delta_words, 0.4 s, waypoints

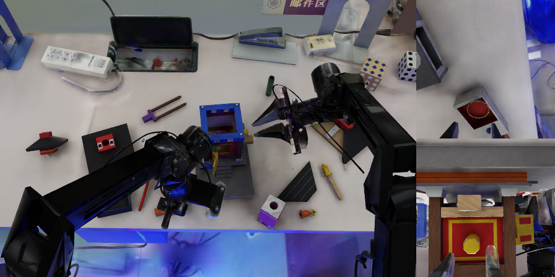R 103 760 443, -89 45 -7, 8 0 -100, 24. L -76 824 293, 1 100 0, -27 0 -96, 27. Camera 862, -1 88 48, 100 1 0

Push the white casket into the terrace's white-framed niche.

R right 0 close 1 L left 23 up 39 near 2 tipnear 1 ccw 8 tipright 7 close 1
